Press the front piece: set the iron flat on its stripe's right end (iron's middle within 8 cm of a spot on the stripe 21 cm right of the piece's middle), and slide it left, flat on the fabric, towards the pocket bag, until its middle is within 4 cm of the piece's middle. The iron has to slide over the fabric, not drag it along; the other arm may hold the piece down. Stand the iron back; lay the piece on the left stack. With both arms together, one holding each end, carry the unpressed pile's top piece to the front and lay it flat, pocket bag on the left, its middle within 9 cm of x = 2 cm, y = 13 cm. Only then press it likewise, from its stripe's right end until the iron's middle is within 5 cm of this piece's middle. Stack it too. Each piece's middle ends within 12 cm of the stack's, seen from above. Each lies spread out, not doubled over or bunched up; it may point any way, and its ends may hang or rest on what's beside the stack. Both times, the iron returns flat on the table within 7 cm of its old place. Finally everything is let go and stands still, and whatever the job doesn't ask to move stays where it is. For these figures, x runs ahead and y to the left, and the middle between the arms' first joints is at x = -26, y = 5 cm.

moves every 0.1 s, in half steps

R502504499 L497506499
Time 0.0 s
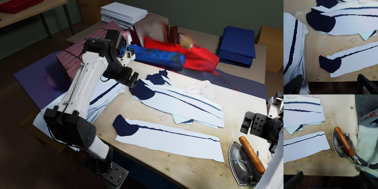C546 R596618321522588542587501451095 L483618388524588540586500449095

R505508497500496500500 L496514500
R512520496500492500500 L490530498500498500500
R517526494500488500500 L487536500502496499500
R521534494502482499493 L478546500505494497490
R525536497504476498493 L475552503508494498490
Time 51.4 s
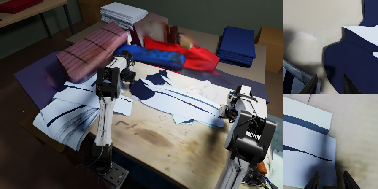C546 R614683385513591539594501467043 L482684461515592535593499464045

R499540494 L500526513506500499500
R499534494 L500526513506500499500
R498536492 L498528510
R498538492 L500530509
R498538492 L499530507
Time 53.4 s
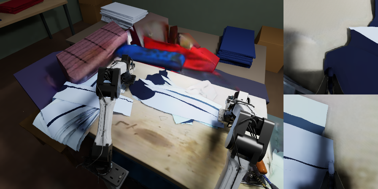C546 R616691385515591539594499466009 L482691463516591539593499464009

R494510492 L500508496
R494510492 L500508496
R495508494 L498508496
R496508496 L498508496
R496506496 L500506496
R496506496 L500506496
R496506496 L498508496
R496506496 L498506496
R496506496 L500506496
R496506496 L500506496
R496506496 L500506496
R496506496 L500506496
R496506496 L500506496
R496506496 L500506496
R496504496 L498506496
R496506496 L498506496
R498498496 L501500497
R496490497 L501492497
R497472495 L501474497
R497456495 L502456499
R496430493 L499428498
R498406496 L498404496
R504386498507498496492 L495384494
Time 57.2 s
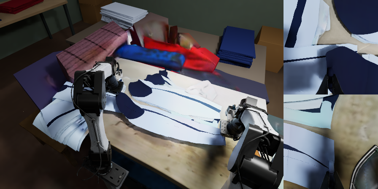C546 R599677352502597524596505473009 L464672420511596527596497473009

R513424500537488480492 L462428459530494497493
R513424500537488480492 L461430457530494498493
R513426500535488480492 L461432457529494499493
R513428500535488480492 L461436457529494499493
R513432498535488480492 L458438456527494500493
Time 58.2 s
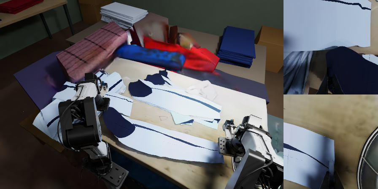C546 R590678333498596527598508481009 L450672389509595530598496481009

R521476514531490478492 L475496477523496502493
R525476523531492478492 L478498491526498503493
R530472534533492477492 L481492507527498505493
R534460541534492479492 L485478519526500503493
R534458541534494479492 L491476518525500501493
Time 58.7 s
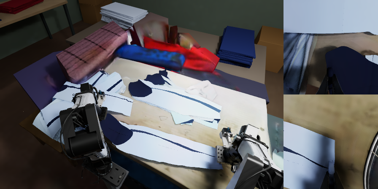C546 R588684328498596527598507483009 L446679382508595531598497483009

R532458542532494480492 L492478515523500502493
R528458539532494480492 L491478513522498500493
R529458541531494482492 L493478512521498501493
R528456539530494483492 L495476512520498499493
R528458539530494483492 L497476513520500499493
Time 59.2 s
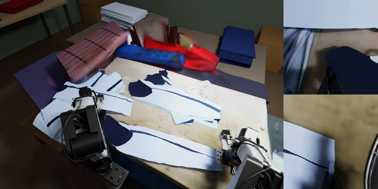C546 R588686327500596528599505484009 L445682381507594533599499483009

R526460539530494483492 L496478511520500499493
R524458539528496484492 L497476513517500498493
R526454543529496486492 L500472513517498498493
R527448545530496485492 L502468517517498498493
R527448545530496483492 L500466518517498498493
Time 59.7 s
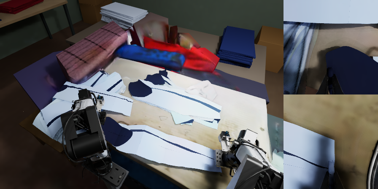C546 R588688326499596528599505485009 L445684379507594533599498483009

R528448544528496484492 L499464521518498500493
R529446546528496484492 L498462523518498500493
R530450543526496485492 L496466520515498499493
R528460538522496487492 L496476515511498499493
R521472530515498490492 L495482513509498500493
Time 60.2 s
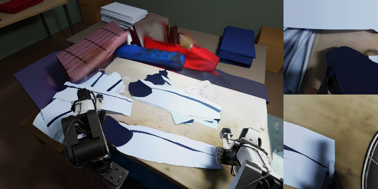C546 R589683330502593537599503487009 L445681381508592539599498483009

R516484519510500493492 L496486511
R512490512504502496492 L495490509
R509494505 L495494507
R506496504 L496498504
R504500500 L496500504
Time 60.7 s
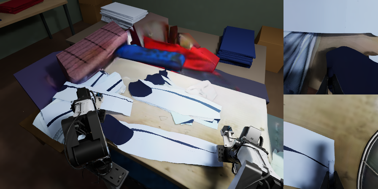C546 R590682332504592540599501488009 L445680382508591541599498484009

R504500500 L496500502
hold
hold
hold
hold
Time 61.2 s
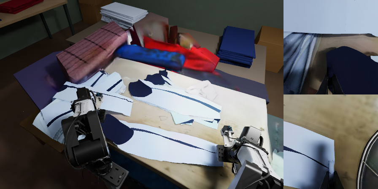C546 R591682332504591540599501488009 L445679382508591541599498484009

hold
hold
R502508499 L498510501
R502514499 L497518499
R499522498 L499530498
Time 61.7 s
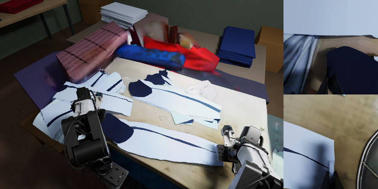C546 R591681333504591541599501488009 L445679383508590542599499484009

R498530496 L500540496
R496536493 L501542493
R496538493 L502536495
R496534493 L502530495
R496534491 L501532493
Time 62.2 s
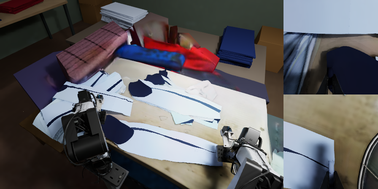C546 R591684333505591542599500488009 L445684383508590543599499484009

R496534491 L503532492
R495534489 L503532492
R493530490 L503526492
R493526490 L505520491
R493524490495500503520 L504516489496500500521
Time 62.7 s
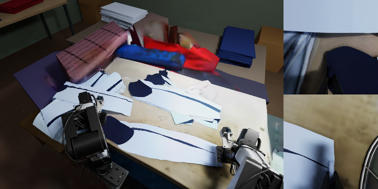C546 R591686333505591542599500488010 L444686383507590543599500484011

R493522490495500503520 L504516489496500500521
R492522488495500503516 L504516489493500499516
R487524487494500505500 L508518485492502497500
R486522485494498505500 L510518484492502497500
R488516488496498504500 L509512487494502496500
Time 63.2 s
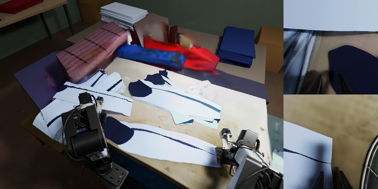C546 R592688332506591541599499487027 L444688383506591542599500484028

R493508495 L507508492
R495502498 L504502496
L504502496
L503500496
L503500496
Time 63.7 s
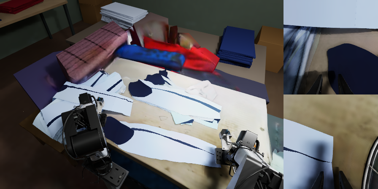C546 R591689332506591540599500487027 L444689382507591541599500484028

hold
hold
hold
hold
hold
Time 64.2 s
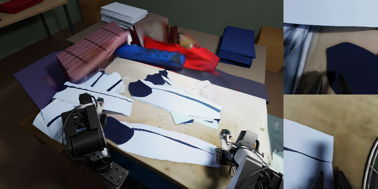C546 R591689332505591540599500487027 L445689382508591540599499484028

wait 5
R499494498 L499492503
R499486498 L499486503
R502466499 L499474503
R504446500 L498462505
R513420505504500498506 L498452505504498503505
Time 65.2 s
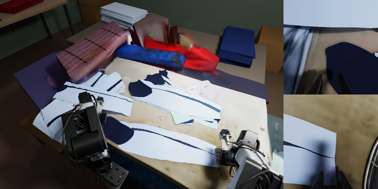C546 R590686331504592538599501487028 L445686382508591540599499484029

R519404502505502497506 L499450503503498501505
R521402494504502498511 L501458497500498500509
R519404484500502500508 L503466496500498500507
R522410476498500501512 L504474494498498501509
R524414472498500501508 L503478496500498500506
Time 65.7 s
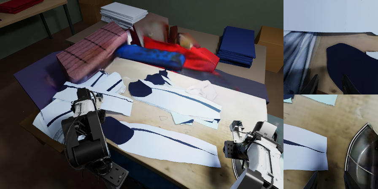C546 R596668330506591541599500485046 L445680381508591540599499483043

R531422464501498502511 L500480500
R534426461501498502507 L499484503
R541432457503498501510 L499486503
R543436456503496501507 L497486504
R546452457501496502509 L496486506
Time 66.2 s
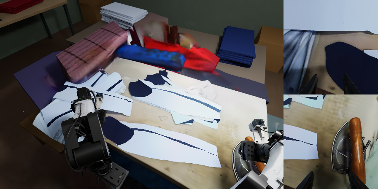C546 R606655322508590542598500482061 L446679381508592539599498483045

R548468456501494502505 L497486508
R545486460501494502500 L497488508
R540496464501494502500 L496490506
R534498474502492499500 L497494504
R523494488504492498500 L496498502
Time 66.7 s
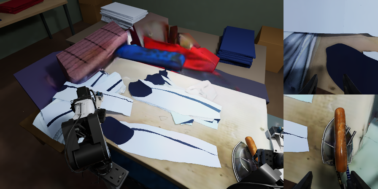C546 R615655313506591541598502482065 L445677381508591541599499484045

R521492492504494498500
R521492494504496498500
R523494493
R521496494
R520494495
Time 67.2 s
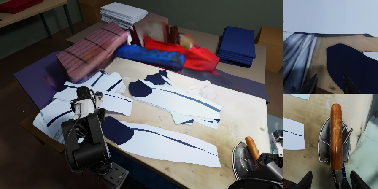C546 R618656311505591542599502483065 L445677381507591541599499484045

R520492495
R521492494
R519492497
R515492499
R511490504
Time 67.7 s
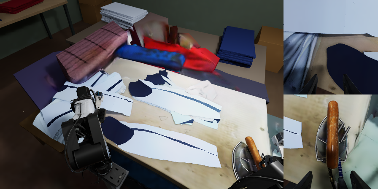C546 R620657309505591542599502484065 L445677381507591541599499484045

R509488505
R509488505
R509488505
R508490503
R504494503
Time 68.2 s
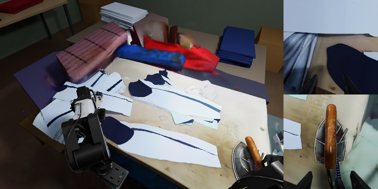C546 R621656310506590543599501484065 L445677381507591541599499484045

hold
hold
hold
R499508503
R502516508
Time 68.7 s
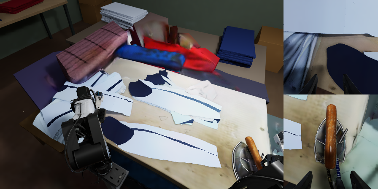C546 R621656310506590543599501484065 L445677381507591541599499484045

R503534519502502499500
R503552525
R502570535500504500500
R506574539
R511572541501508497500
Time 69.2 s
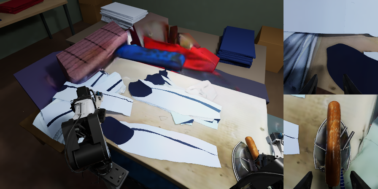C546 R621666314504590543599503484065 L445677381507591541599499484045

R514568538500508496500
R515554530499508494500
R515542522499508494500
R512526512499508494500
R509518505497506495500
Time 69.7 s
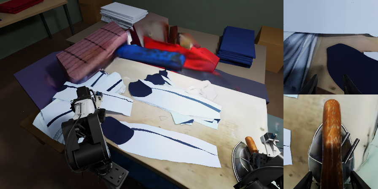C546 R622673319506589545598503482065 L445677381507591541599499484045

R504514503496504497500
R500514500
R497514499496502497460
R499512498496502497460
R499510498496502497460
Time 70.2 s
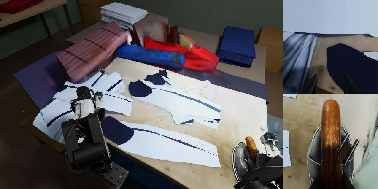C546 R622674320506589545598502481031 L445677382507591541599499484045

R501508497496502497469
R501508497496502497469
R501508497496502497469
R501496497
R501486497
R501462497
R502440499
R502430499
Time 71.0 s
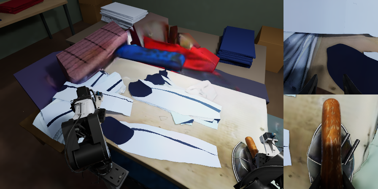C546 R622674319505591542598503481031 L445677382507591541599499484045

R506420499
R509424505506502495490
R512426510509500491490
R517430516514500488490
R520430517516500488490
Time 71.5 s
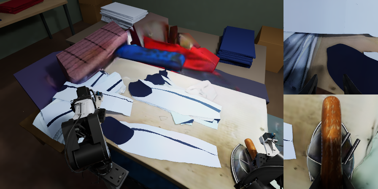C546 R620673317502593536598505480031 L445677382507591541599499484045

R520430519516500488490
R520430519516500488490
R521432521515500486490
R523438524519500484490
R526446525518500482490
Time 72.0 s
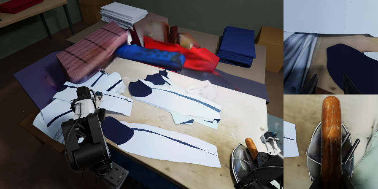C546 R620670316501594535598506480031 L445677382507591541599499484045

R523454524517500485490
R518462522515500486490
R514474520513500491490
R512486514510498493490
R510494511506498495490
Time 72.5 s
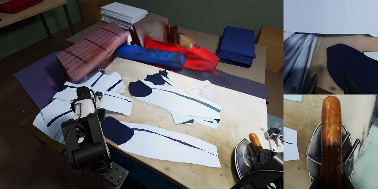C546 R621665318506591540598503480031 L445677382507591541599499484045

R508498507
R508498507
R505498506
R504500504
hold
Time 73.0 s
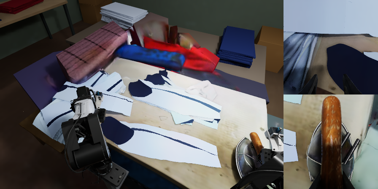C546 R622664319507591542598501480031 L445677382507591541599499484045

hold
hold
hold
R492504502498494501490
R484504504498490501490
R469504509499478503490
